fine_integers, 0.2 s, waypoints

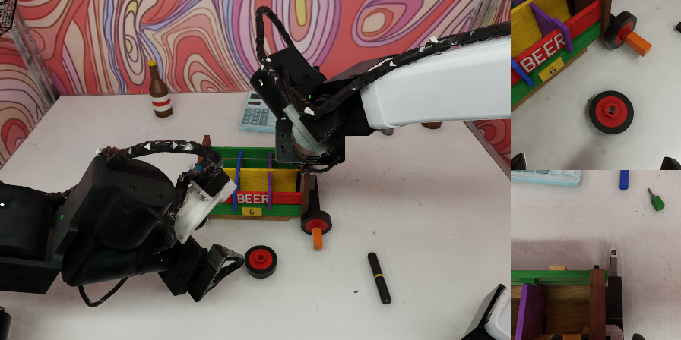R 326 -110 126, 68 -6 -73, -6 -100 2, 39. L 145 31 112, 51 -58 -64, -76 -65 -2, 83. Camera -127 -34 495, 74 2 -68, 0 -100 -3
32586,-11021,12593,28789,-793,11424,3936,14498,3081,11225,23314,-10793,11110,8282

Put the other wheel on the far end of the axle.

31615,-10774,14377,28844,-1080,11828,4048,12928,3382,9369,23146,-11891,9902,8419
